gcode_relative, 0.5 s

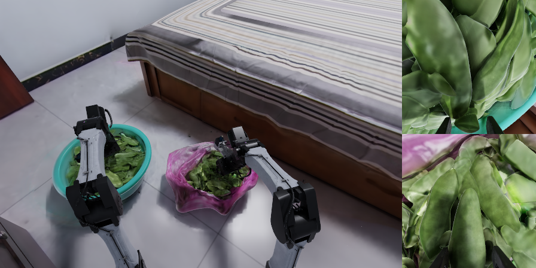R 386 -63 134, 22 36 -91, 51 -84 -20, 44. L 430 403 205, 35 19 -92, 71 59 39, 35. Camera -88 12 890, 67 2 -75, 2 -100 0

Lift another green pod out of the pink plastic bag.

T1 G91 G1 X-0.1 Y0.3 Z0.2 A0.0 B0.0 C0.0 S44.7
T2 G91 G1 X-0.9 Y-0.1 Z-1.1 A-0.1 B0.1 C-0.2 S35.9
